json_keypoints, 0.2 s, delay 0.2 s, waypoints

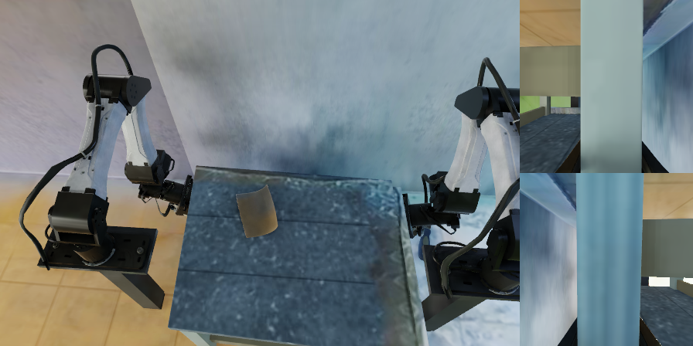R 222 -228 199, 5 92 -38, -100 5 -2, 41. L 239 221 200, -2 -92 -40, 100 -3 1, 41. Camera -257 -3 1119, 55 9 -83, 9 -99 -5
{"right": {"points": [216.2, -338.9, 245.4, 252.6, -229.6, 200.0, 191.9, -226.7, 198.9]}, "left": {"points": [242.1, 330.5, 248.8, 269.6, 219.8, 200.8, 209.0, 221.6, 200.1]}}

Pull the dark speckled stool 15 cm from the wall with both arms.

{"right": {"points": [187.3, -340.2, 248.9, 191.9, -227.9, 205.7, 172.2, -227.5, 209.2]}, "left": {"points": [217.0, 331.1, 248.5, 213.1, 219.1, 204.6, 193.4, 220.1, 208.3]}}
